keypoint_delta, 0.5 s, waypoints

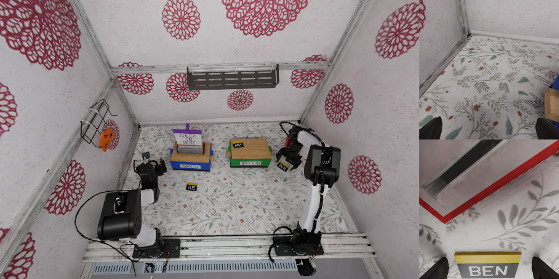R 408 874 523, -9 99 -10, 72 -1 -70, 80. L -331 788 497, -27 34 90, 96 1 28, 92. Camera 888, -2 77 64, 100 3 0

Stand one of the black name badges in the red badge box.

R500503502504501494495501503 L500500500
